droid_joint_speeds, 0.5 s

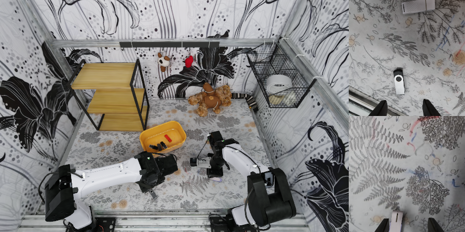R joints 14 84 49 -53 -11 -71, 220 -219 46, -1 20 -98, 100 -9 -3, 44. L joints -63 96 75 -69 -9 -96, 155 48 97, 15 11 -98, 52 -86 -1, 43. Camera -111 -72 883, 63 2 -78, 0 -100 -3

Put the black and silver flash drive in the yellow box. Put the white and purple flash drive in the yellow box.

[-0.13, -0.16, -0.13, -0.02, 0.00, 0.04, 0.52, -0.07, 0.03, -0.19, 0.19, 0.00, -0.13, 0.52]
